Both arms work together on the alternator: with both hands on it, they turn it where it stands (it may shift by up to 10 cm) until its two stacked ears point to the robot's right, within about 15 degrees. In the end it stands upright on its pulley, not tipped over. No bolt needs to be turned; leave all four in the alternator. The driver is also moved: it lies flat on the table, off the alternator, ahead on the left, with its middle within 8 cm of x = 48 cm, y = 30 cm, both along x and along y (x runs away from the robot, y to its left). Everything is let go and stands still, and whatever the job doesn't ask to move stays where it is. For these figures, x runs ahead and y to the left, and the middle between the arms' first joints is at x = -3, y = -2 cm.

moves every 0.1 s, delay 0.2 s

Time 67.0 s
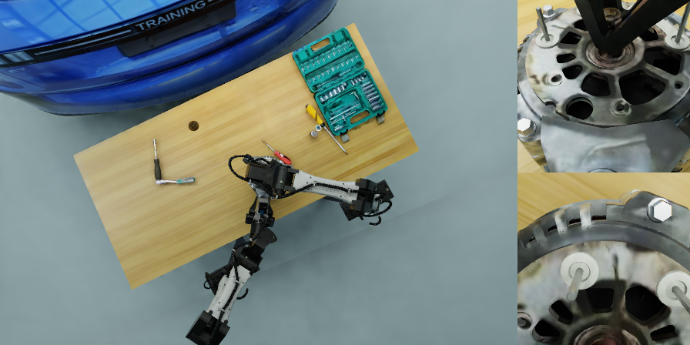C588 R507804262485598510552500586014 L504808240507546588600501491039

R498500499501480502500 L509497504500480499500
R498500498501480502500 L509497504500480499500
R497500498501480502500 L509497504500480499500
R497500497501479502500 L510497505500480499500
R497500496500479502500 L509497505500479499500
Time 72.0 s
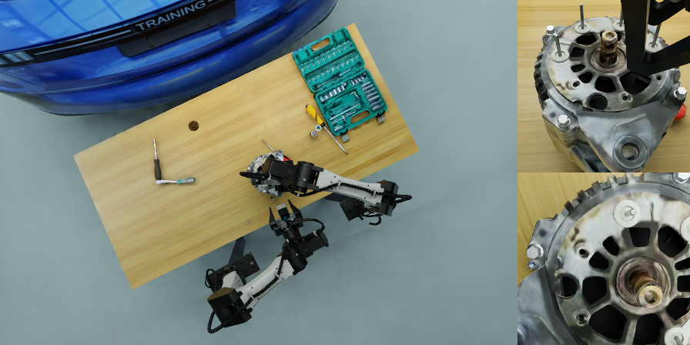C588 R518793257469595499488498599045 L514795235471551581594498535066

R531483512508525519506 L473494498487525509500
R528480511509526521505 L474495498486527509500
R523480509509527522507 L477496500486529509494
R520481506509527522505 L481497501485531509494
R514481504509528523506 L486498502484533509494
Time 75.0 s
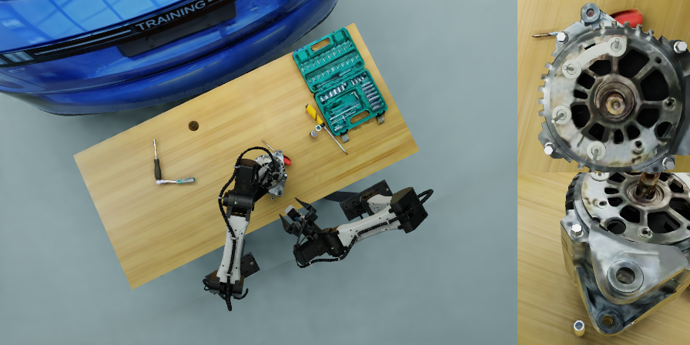C588 R526801232442553561570493572078 L500785259529591529567503426039

R498477516504510511500 L509508497497505497500
R498477516504510511500 L509508497497505497500
R498477516504509511500 L508508497497505497500
R499476516504509511500 L508508496497505497500
R499476516504509511500 L507508496497505497500
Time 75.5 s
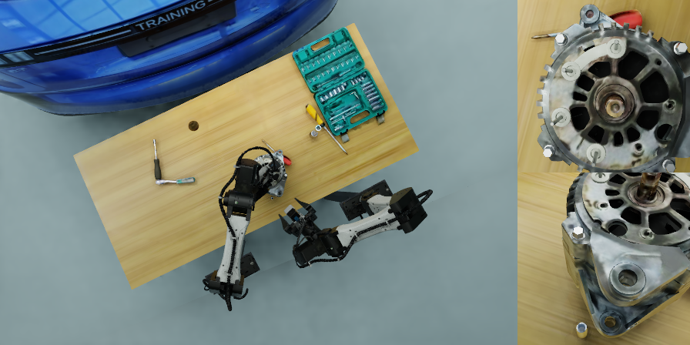C588 R525801232442553562570494571078 L500786259529591529567502426039

R499476516504509511500 L507507497497505498500
R499476516504509511500 L506506497497504498500
R499476516504509511500 L506506497497504498500
R499477515504508510500 L506505497498504498500
R500481512504506508500 L506504497498504498500
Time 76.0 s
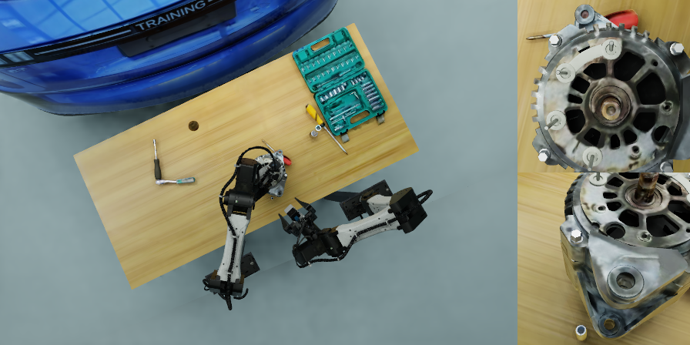C588 R525800233442552563572495569078 L500787259530591528566501425039

R501486508503504505500 L506504497498504498500
R502488506503503504500 L506504497498504498500
R502489506503503504500 L505504497498504498500
R502490506503502503500 L505504497498504498500
R502490505503502503500 L505504497498503498500
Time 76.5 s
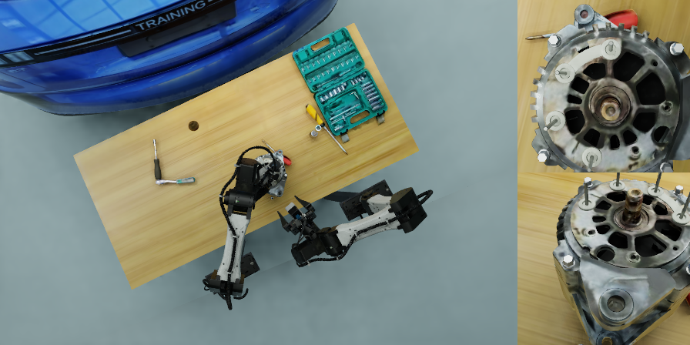C588 R524797235442548566575498566078 L500787259530591528566501425039

R502491505503502502500 L504504497498503498500
R502491505503502502500 L504504497498503498500
R502491505503502502500 L504504497498502499500
R503491505503502502500 L503504497498502499500
R503492505503502502500 L503504497498502499500
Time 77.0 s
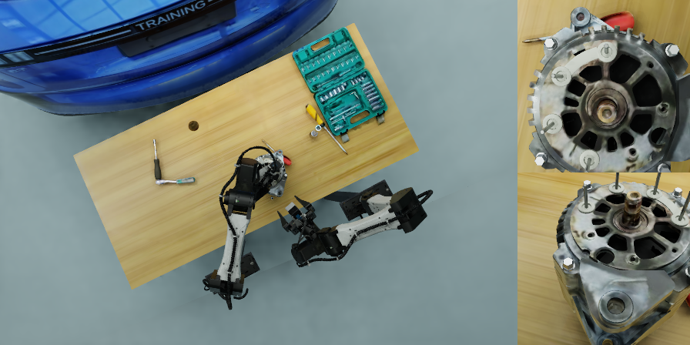C588 R524797235442548566575499566078 L501787259531591528565501424039

R503492505502501502500 L503504498498502499500
R502493504 L503504498498502499500
R503494504 L503504498498502499500
R503494504 L502504497
R503494504 L503503497
R503494504 L502503497
R503494504 L502503497
R503494504 L502503497
R503495504 L502503497
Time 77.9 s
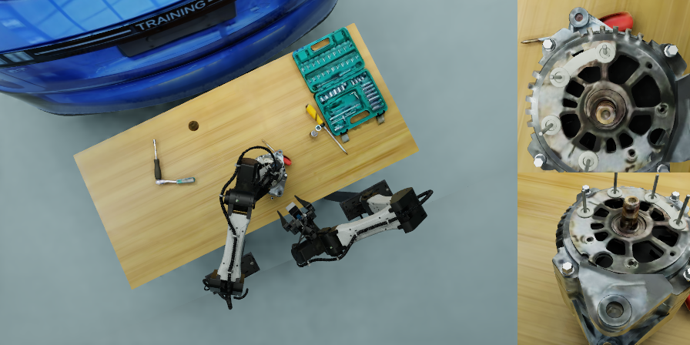C588 R524796235442547567575499566078 L501787259531591527565501424039

R502498503 L502503497
R502501502 L502503498
R502502502 L501503498
R502502501 L501503498
R502502501 L500501498
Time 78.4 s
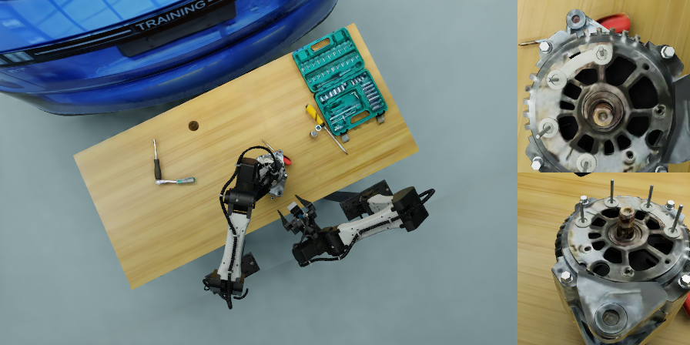C588 R524794236442545567576501565078 L502787259532591527564500423039

R502502501 L500501498
R502502501 L500501498
R498510506501503498500 L503511502
R494517510501506498500 L506521507
R491523514501508498500 L509528510
R488526512501508498500 L509527514
R487522509500507500500 L508521514
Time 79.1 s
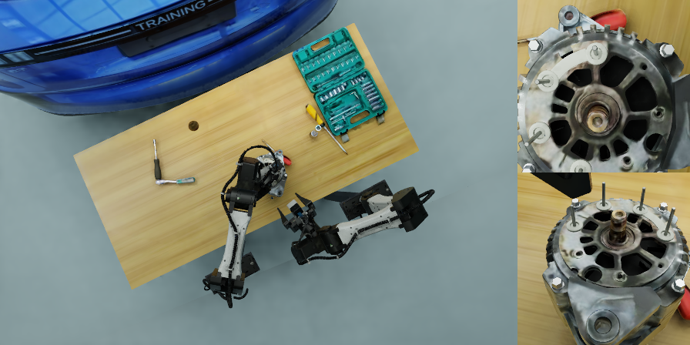C588 R524797239446546571579498562078 L503793259532592523563498422039

R488517507499506502500 L507515514503498499500
R489511503499504503500 L505509511503498499500
R489509502499504503500 L504508510502498499500
R489509502499503503500 L503508508502497499500
R489510503499504502500 L503509507501497499500
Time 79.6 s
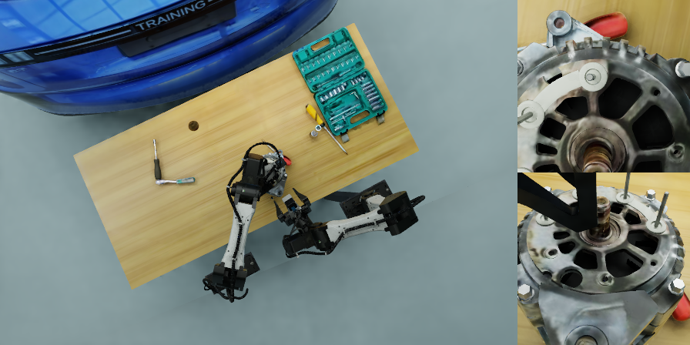C588 R522802243451546575583496556078 L506800262533591524561498421039

R490510503499504502500 L503509506501497500500
R490510502499503502500 L504508507
R491510502499503502500 L504508506501497500500
R491509501499503502500 L502506505501497500500
R492508500 L500504505500497500500
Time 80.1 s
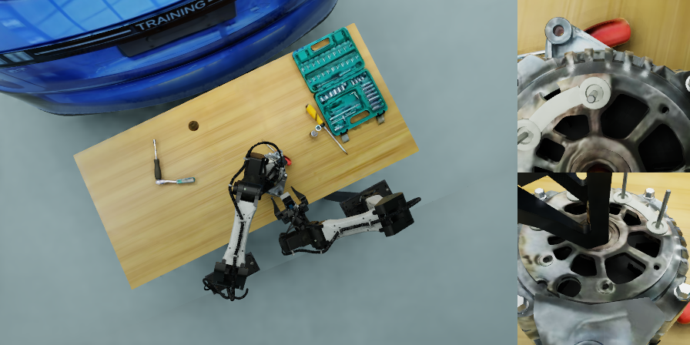C588 R520804245454546576585497553078 L507803263534591524561499421039

R493506499 L498502504500496500500
R494505498 L498501504500496500500
R494505498 L498499504501497500500
R494505498 L498499504501497500500
R495506498 L498500504501497500500
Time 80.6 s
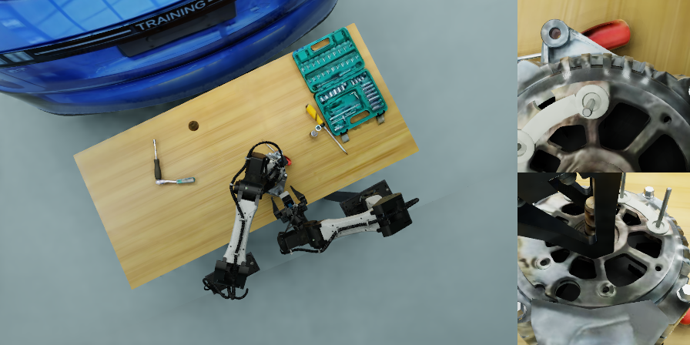C588 R520804245455546577585498552078 L508804264534591524561498421039

R495506498 L498500503501497500500
R495505499 L498500503500497500500
R496504499 L498500503500497500500
R496503499 L498499503500497500500
R496504499 L498499503500497500500
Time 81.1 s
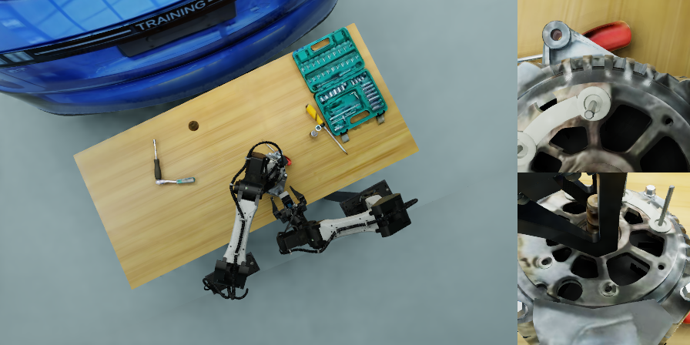C588 R519805245455546577586498552078 L508804264534591524561499421039

R496504499 L498499503500497500500
R496504499 L498499503500497500500
R496504499 L498499503500497500500
R496504499 L498499503500497500500
R497503499 L498499503
R498501499 L498498503
L498498503
L498498503
L498498502
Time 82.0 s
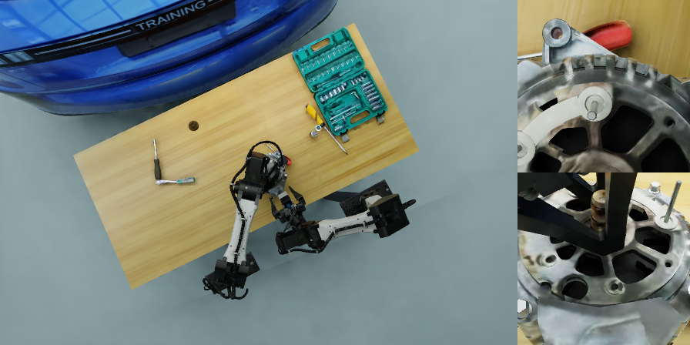C588 R519806245455546577586498551078 L508805264534591524562498422039

L499498502
R500500500500500500494 L498498502501499501494
R500501500500499500494 L498498503501499501494
R500501500500499500488 L498498503502499501488
R500501500500500499488 L498498503502499501488
R502501501501500499488 L498498503502499501488
R502501501501500498488 L498498502501499501488
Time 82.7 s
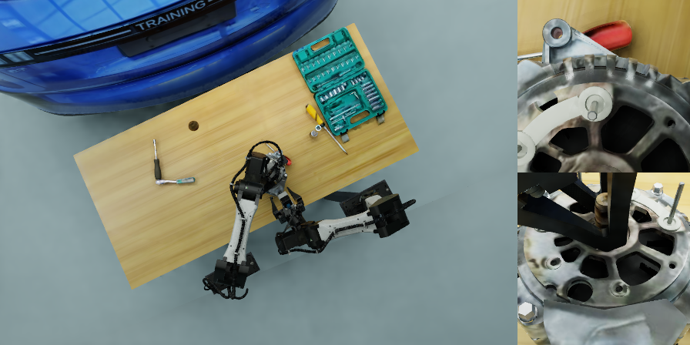C588 R518806245454545577586500551063 L508805264534591524562498422023

R502501501501499498488 L498498502501499501489
R502502501501499498488 L499498501501499500492
R502502501501499498488 L499498500500499500492
R502502501501500498488 L499498500500499500495
R501501500500499499488 L499498500501499500495
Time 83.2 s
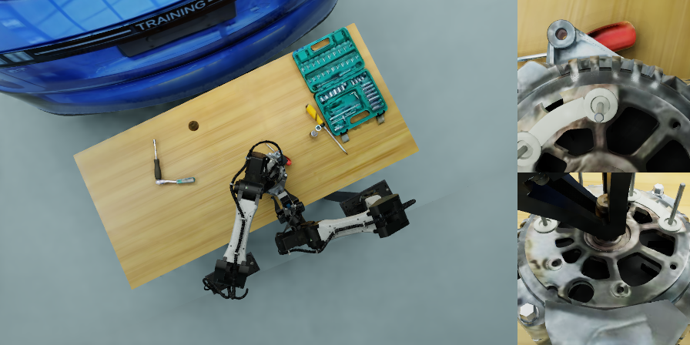C588 R518806245455545577586499551041 L507805264533591525563499422014

R501501500500499499494 L499498500500499500504
R501501500500499499494 L499498500
R502501501500497499494 L499498500500497500500
R504501501500495499504 L499498501500495500500
R506501503500491499500 L499498501501491500500
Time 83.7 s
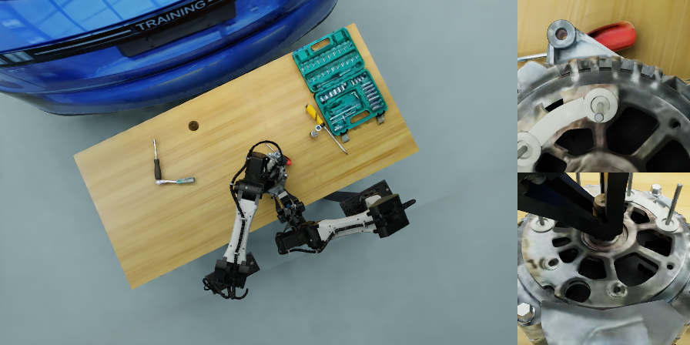C588 R518806245455545577586499551041 L507805264533591525563499422014

R508501505500487499500 L499498501500487500500
R510501506499484498500 L498498500501483500500
R510502507499482498500 L497498500501481500500
R509502508499480498500 L497498500501480500500
R508501508499479498500 L496498500500479500500
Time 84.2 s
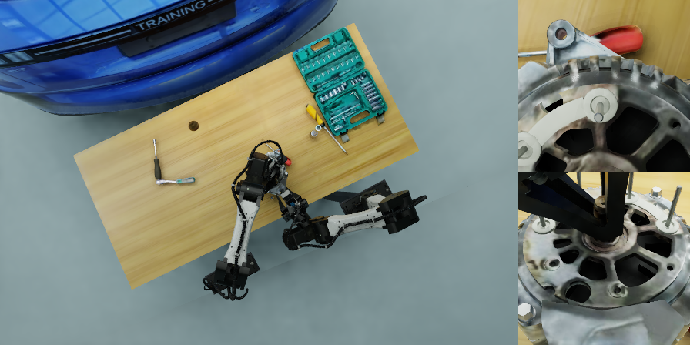C588 R521806247445544571579500561041 L508805265530591529571499430014

R507501508499479498500 L495498499500479500500
R506501508500479498500 L494498498500478500500
R505501508500478499500 L494498497500478501500
R504501507501478499500 L494498496499477501500
R503501507501477500500 L493499495499477501500
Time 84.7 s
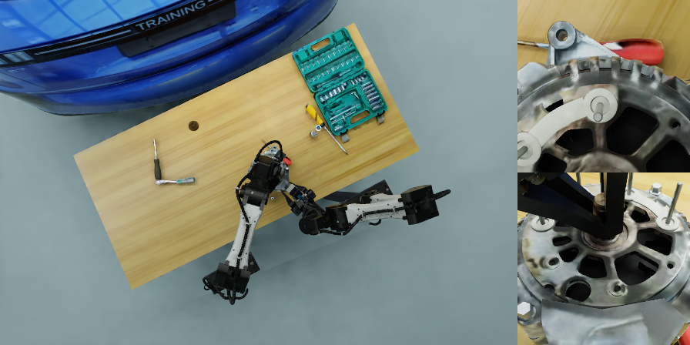C588 R525806251432546557564500577040 L508805266523591535585499447013

R502501506501477500500 L493499494499477501500
R502501506501477500500 L493499493499477501500
R501501504501476501500 L493498492499477501500
R501502504501476501500 L494499491498478501500
R501502503501476502500 L495498490498478501500
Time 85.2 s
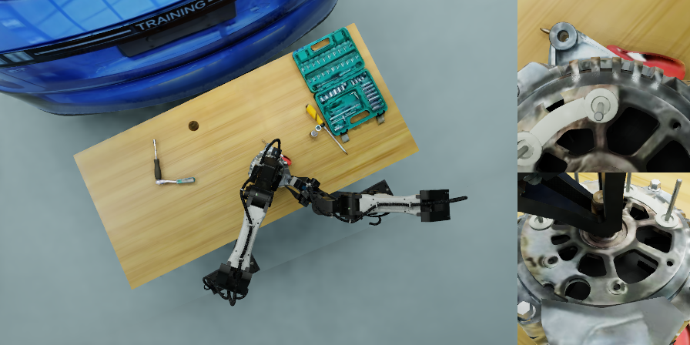C588 R527806256422548541546500589040 L508805268514590540595500469014

R500501502501475502500 L495498489498478501500
R501501502501475502500 L496498488498479501500
R500501501501475502500 L497498488497479501500
R500501500501475502504 L498498488497480501500
R499501500501476502500 L498498488497480501500
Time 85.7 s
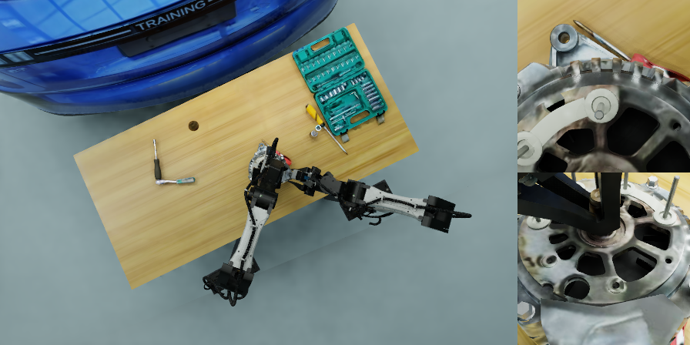C588 R528806262415548521524500597039 L507805268503590544600500493014

R499499500501475502500 L499498489497480500500
R498498500501475502500 L499498489496480500500
R498498500501475502500 L500498489496480500500
R498499499500475502500 L500498488496481500500
R498499498500475502500 L501498488496481500500
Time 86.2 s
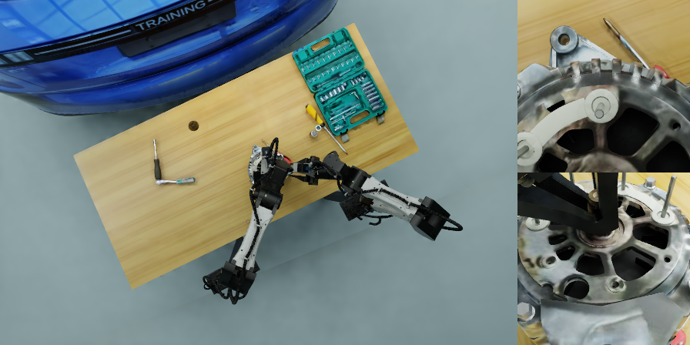C588 R528806267412547501502501600039 L506805268493589544599499517014

R498500497500475502500 L502498487496481500500
R498500496500475502500 L503498486496481500500
R497500496500475502500 L503498486496481500500
R498500495499475502500 L504498486496482499500
R499500491499480502500 L505498486496487499500
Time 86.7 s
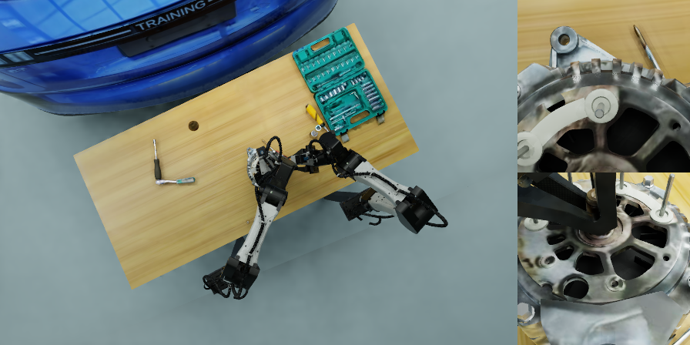C588 R527806273414548482480501598038 L505805269482589541592500540013

R500500489499482503500 L505498486496489499500
R500500489499482503500 L506498485496489499500
R500500490498481503500 L507498486496488499500
R500500490498481503500 L507498486496488499500
R500500489498482503500 L507498486496489499500
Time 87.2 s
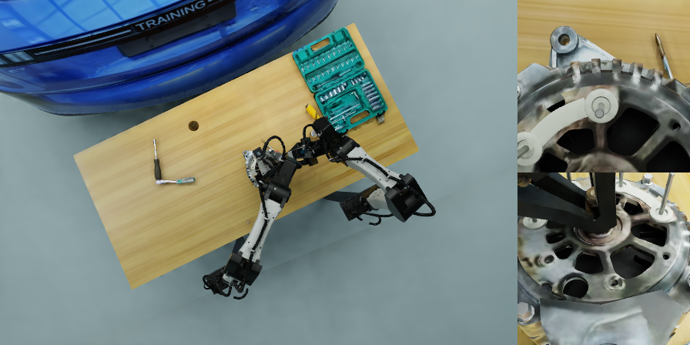C588 R525806276419549468464501593038 L504805268476589538584500554014

R502500487498485503500 L507498487496492499500
R503500485497489504504 L508498487496496499500
R504500484497492504500 L508498487496498499500
R503500484497493504500 L508498488496499499500
R503500484496493504500 L508498488496499499500
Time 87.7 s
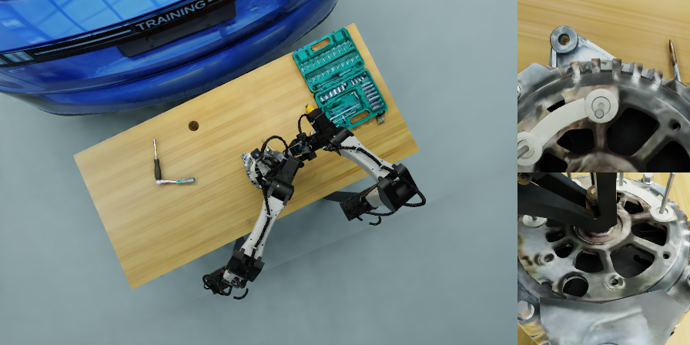C588 R524806277422549461455499589037 L504805268473589535578500562014

R503499484496493504500 L508498488496500499500
R504500485496493504500 L508498488497500499500
R503500484496493503500 L508498488497500499500
R503500484496493503500 L508498488497500499500
R503499484495494503500 L508498488497500499500
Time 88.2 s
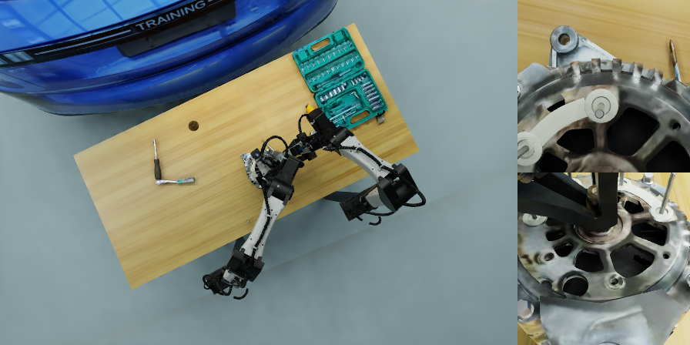C588 R524806278422549461455498589037 L504805268472589535578500562014

R504499485495494503500 L508498488497500499500
R504500485495494503500 L508498488497500499500
R503499484495494503500 L507498489496500499500
R503500484494494503500 L507498490496501499500
R503500484494495502500 L507498490496502499500
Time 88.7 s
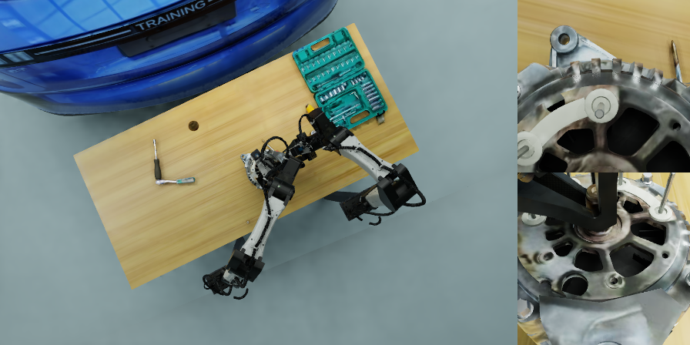C588 R524806278422549461454497589037 L504805268471589535577500564014

R503500484494495502500 L507498490496503499500
R503499484494495502500 L506498491496503499500
R504500485494495502500 L506498491496503499500
R504500485494495502500 L506498491496503499500
R504500485494495502500 L507498491496503499500
R503500484494495502500 L506498491496503499500
R503500484494495502500 L507498491496503499500
R504500485494495502500 L506498491496503499500
R504500485494495502500 L506498491496503499500
R504500486494495502500 L506498491496503499500
R504500485494495502534 L506498491496503498524
R504500485494495502534 L506498491496503498524
R503498486493496502520 L502497496498502500515
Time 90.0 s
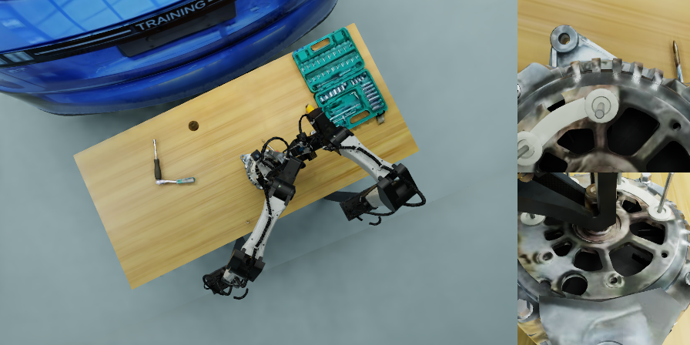C588 R524806277422549461453496588051 L505805266473590533577500564022

R502496487494497503500 L490495505
R502496488494497503500 L484495509503498503500
R502496488494497503500 L483495511504498503500
R509490492494499503500 L485483508504498504500
R516483496494501503500 L488471505504498504500
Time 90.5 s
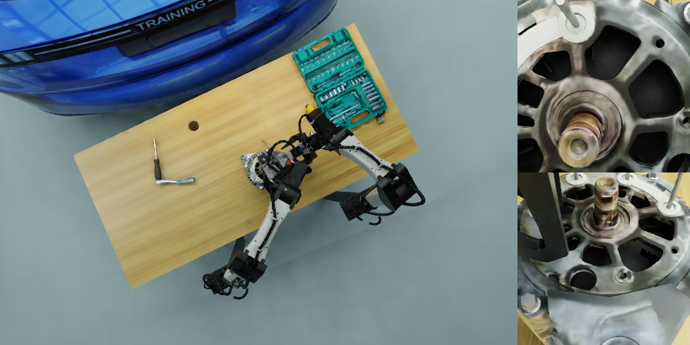C588 R524807277423550460452497588070 L511806262477593529579500561036

R527472499494506503500 L488455496505501504500
R536460501495509504500 L489447486504504504500
R540452492497512506500 L481449471503510505500
R541455482496512505500 L474446464504516504500
R535466474494511504500 L469453465505518504500
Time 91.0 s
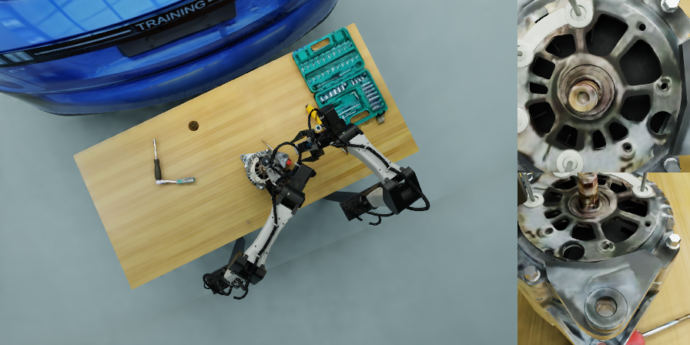C588 R534799283419550470463496593070 L513795257479593530582500558036

R527475475492510503500 L469467471504517505500
R521483477491508502500 L474482480503515506500
R517487480491506502500 L479492488502513506500
R515489483492505502500 L482493493502512506500
R513490483493504502500 L483491496503510505500
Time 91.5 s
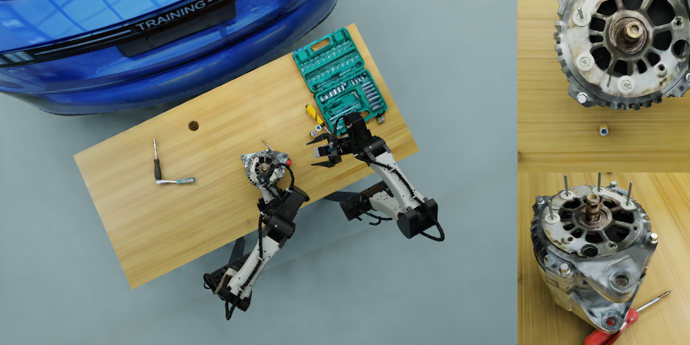C588 R544789278414548483477494597070 L508781243487593535591497542036

R511491483494503502500 L483490497504508505500
R509492483494503502500 L483491498504507505500
R508493484494502503500 L483492498505506505500
R508493485495502503500 L483492499505506505500
R508493486495502503500 L483492499505506504500
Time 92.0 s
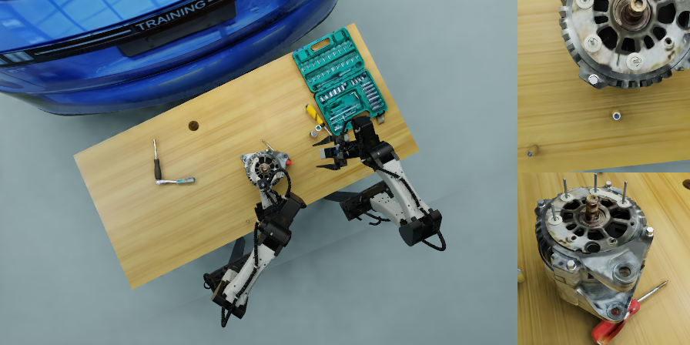C588 R548786277413548487483496599070 L507779239490593535594498534036

R506494486495501503500 L484492502505505504500
R504495486495500503500 L485494505505503504500
R503497487495499503500 L486496507505502505500
R502497488496499503500 L486497508504501505500
R502497488496499503500 L486497508504501505500
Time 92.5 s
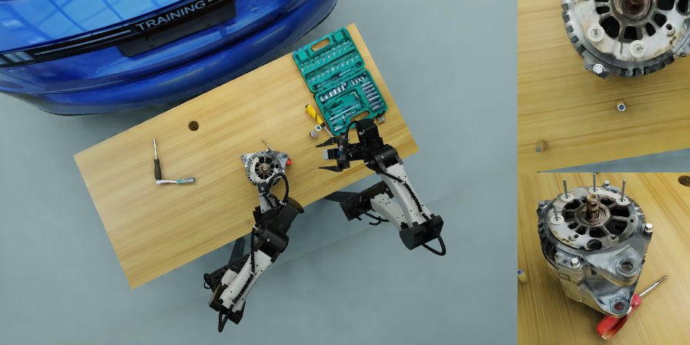C588 R550785276413549489486498599070 L506778236491593536595498530036

R501497488496499503500 L486497508505501504500
R501497488496499504500 L486496509505501504500
R501496488496499504500 L486496509505501504500
R501496488497498504500 L486496509505501504500
R501495489497498504500 L486496509505501504500
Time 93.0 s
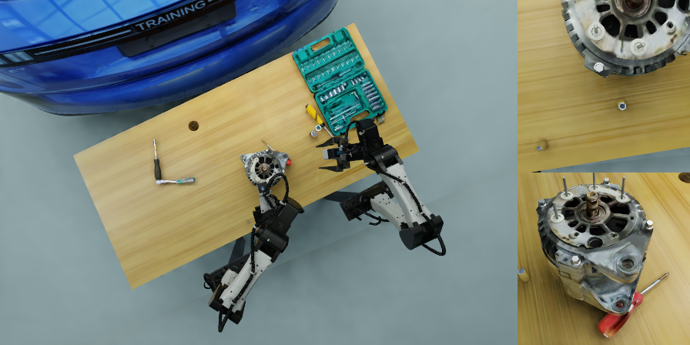C588 R550786276414549489487499599070 L506778236491593536596498529036

R501495489498498504500 L486496509505500504500
R501495489498498504500 L486496509505500504500
R501495489498498504500 L486496509505500504500
R501495489497498504500 L486496509505500504500
R501495489497498504500 L486496510505500504500
R500495490497498504500 L487496508505500504500
R500496490497498504500 L487496508505500504500
R500496490498498504500 L487496508505500504500
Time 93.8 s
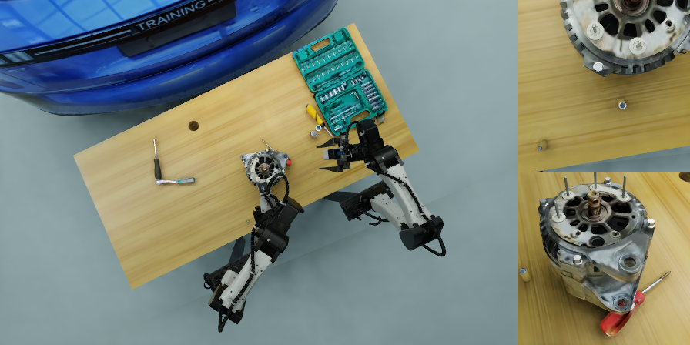C588 R551786275414549489487499599070 L506778236491593535596498528036

R500496490498498504500 L487496508505500504500
R499495491498498504500 L487496508505499504500
R499495491498498504500 L487496508505499504500
R499495491497498504500 L487496508505499504500
R499495491497498504500 L487496508505499504500
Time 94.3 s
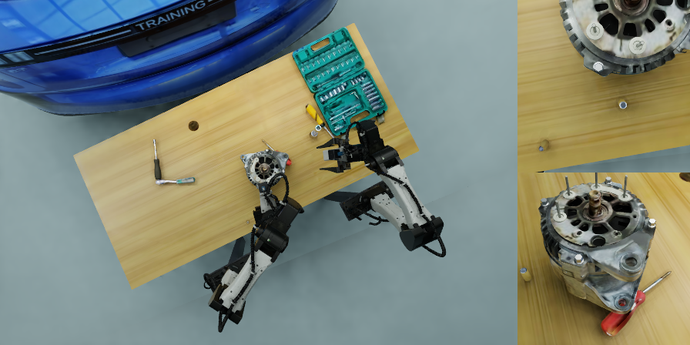C588 R551786275413549489487499599070 L506778236491593535596498528036

R499495491497498504500 L487496508505499504500
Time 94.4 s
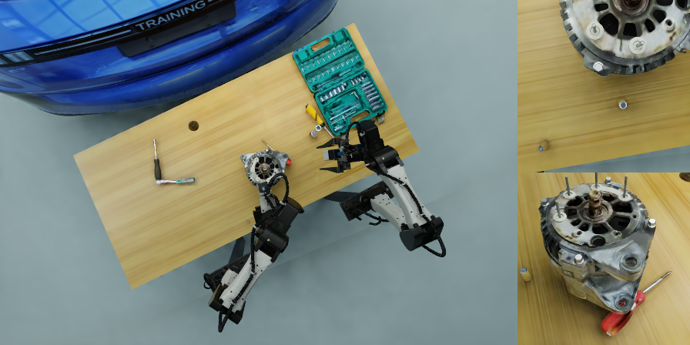C588 R551786275413549489487499599070 L506778236491593535596498528036

done
